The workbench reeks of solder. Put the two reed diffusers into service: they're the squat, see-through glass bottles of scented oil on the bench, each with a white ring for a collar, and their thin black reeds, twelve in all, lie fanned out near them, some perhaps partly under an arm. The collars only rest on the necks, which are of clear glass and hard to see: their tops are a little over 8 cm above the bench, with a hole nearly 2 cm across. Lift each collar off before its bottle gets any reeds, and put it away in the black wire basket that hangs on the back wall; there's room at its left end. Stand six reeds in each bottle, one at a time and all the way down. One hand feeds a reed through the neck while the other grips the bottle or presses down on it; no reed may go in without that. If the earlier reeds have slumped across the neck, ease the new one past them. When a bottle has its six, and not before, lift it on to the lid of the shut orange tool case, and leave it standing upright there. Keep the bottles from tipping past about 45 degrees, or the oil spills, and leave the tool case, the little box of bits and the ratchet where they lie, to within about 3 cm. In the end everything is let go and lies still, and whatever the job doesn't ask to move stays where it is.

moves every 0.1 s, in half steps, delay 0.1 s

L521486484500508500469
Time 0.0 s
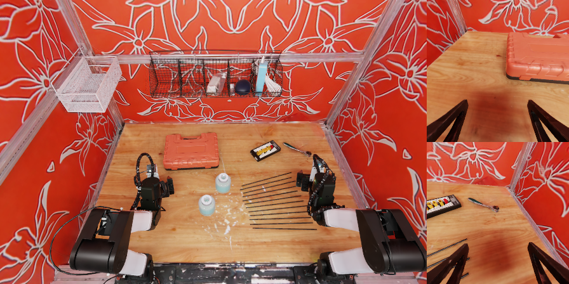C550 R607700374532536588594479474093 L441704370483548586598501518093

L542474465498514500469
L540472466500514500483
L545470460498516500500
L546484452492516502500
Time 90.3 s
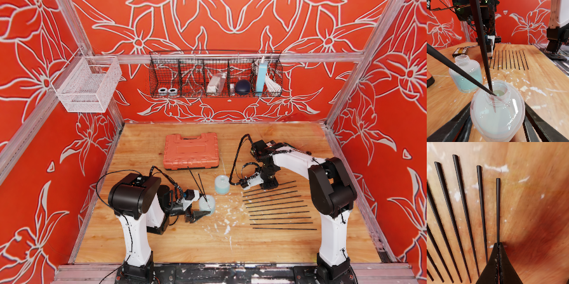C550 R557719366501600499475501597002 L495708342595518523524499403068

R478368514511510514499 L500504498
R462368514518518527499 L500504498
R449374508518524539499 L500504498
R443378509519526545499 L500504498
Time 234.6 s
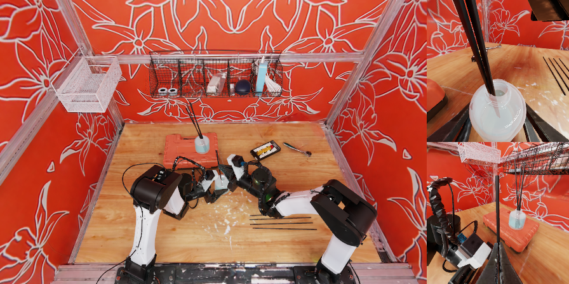C550 R506681369424507564564498577002 L511709366588519543544498410068

R498502500498498500515
R498502500498500500515
R500500500498500500511
R500496502
R503494504
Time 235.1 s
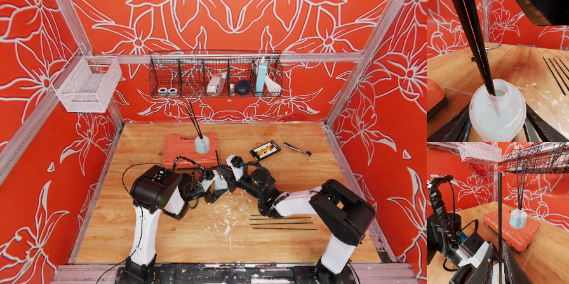C550 R505682369423508564564498577016 L511709366588519543544498410068

R503494504
R527494484500500498500
R550492466
R550492464499498496500
R556490464497492486500
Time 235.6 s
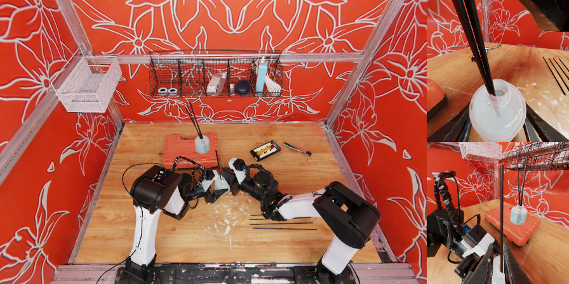C550 R508683365423510563563499577016 L511709366588519543544498410068

R560502466495488474500
R553516467493488473500
R544532465489484465500
R540552466485482456500
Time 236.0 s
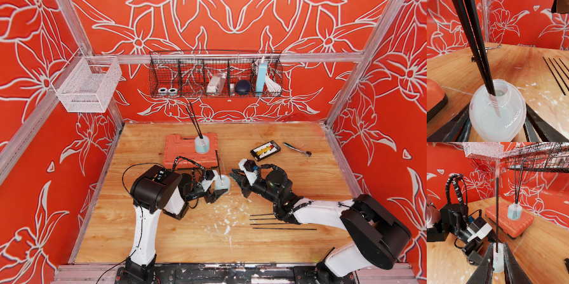C550 R517680361422515561561495579016 L511709366588519543544498410068

R548560464482480449500
R550554464484478448500
R548546464484476448500
R548546462483474446500
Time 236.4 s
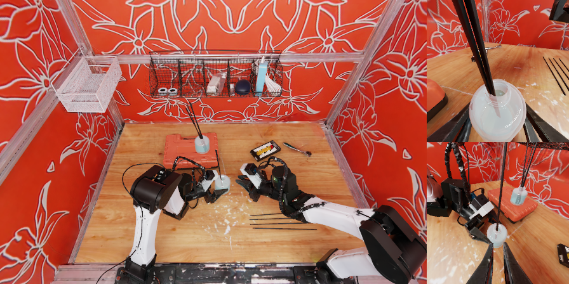C550 R524687357424537553553489584016 L511709366588519543544498410068

R551548459481474447500
R553548457481474447500
R556548454479474447500
R558544452480474449500
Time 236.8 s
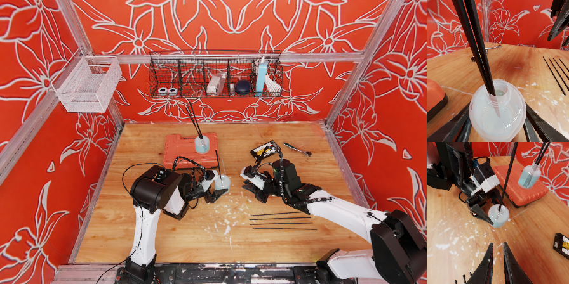C550 R531693354431559542541484590016 L511709366588519543544498410068

R560544453480474449500
R562548453479474447500
R564552455479476445500
R567552456478476443500
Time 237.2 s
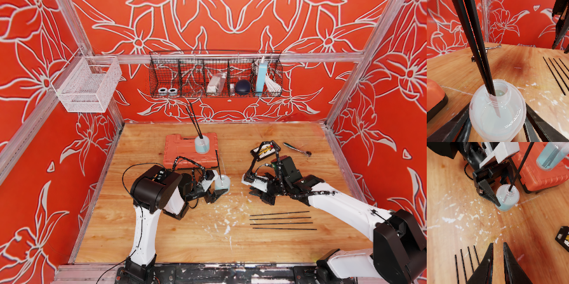C550 R538697349442576530527483595016 L511709366588519543544498410068

R569548458480478443500
R569546458481478445500
R571544455481478445500
R571542457479478445500
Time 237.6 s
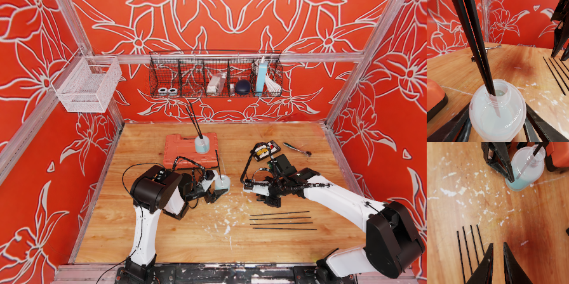C550 R546703346460590519514485598016 L511709366588519543544498410068

R571542457478478443500
R565538457479476447500
R553528461484480458500
R544526467486486468500
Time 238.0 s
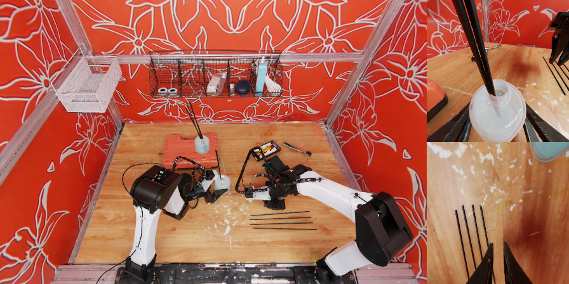C550 R554709342481598510502491600016 L511709366588519543544498410068

R536524475489488474500
R530528476489490478500
R526528475488490480500
R526524475489492484500
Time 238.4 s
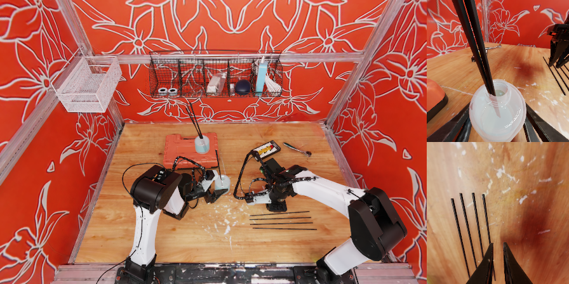C550 R558712341490599507498493600016 L511709366588519543544498410068

R525526473489492484500
R525526473489492486500
R524526475489492486500
R520522476489494488500
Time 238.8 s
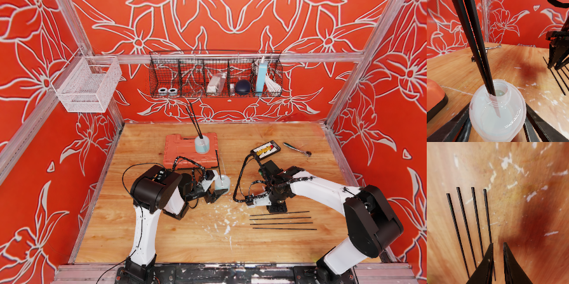C550 R559715340495600505495495600016 L511709366588519543544498410068

R518516478492494489500
R516512478492494489500
R516510478492496491500
R514508479490496492500
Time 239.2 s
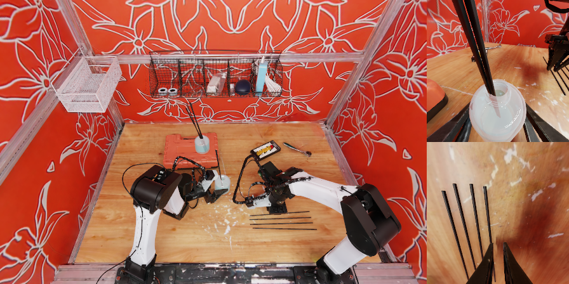C550 R560716340496600505495495600016 L511709366588519543544498410068

R514508477490496492500
R514506479491496494500
R512504479493496493500
R509502486493498495500
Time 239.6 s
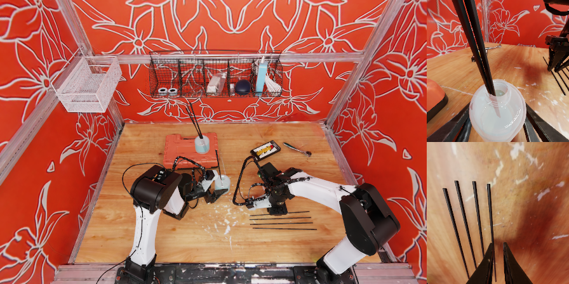C550 R561717339498600503493497600016 L511709366588519543544498410068

R507500493
R502500498
hold
R498498502
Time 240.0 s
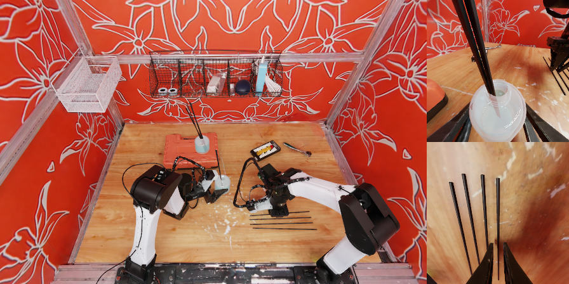C550 R562717337500600500492500600016 L511709366588519543544498410068

R499498504
R497498505
R499498504
R499498504
R499498504
R497498505
R496498503
R496498503
R498498502
R498498502
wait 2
R498504502
R498512502
R498516502
R500522500
R502518500
R503516495
